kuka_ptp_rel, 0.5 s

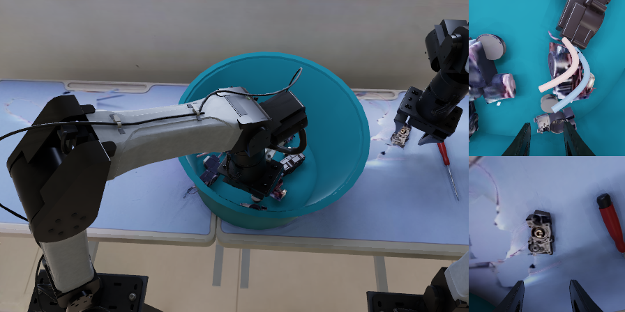R joints 0 108 80 -63 -2 28, 343 -303 62, -1 4 -100, -47 -88 -3, 48. L joints -53 110 80 -58 4 -27, 208 12 54, -3 -8 -100, -44 -89 9, 35. Camera -72 7 719, 47 6 -88, 7 -100 -3

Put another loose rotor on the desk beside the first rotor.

R: PTP_REL {A1 -5.09, A2 -17.07, A3 -4.31, A4 -7.53, A5 -10.94, A6 -29.87}
R: GRIP(49.1)
L: GRIP(35.8)
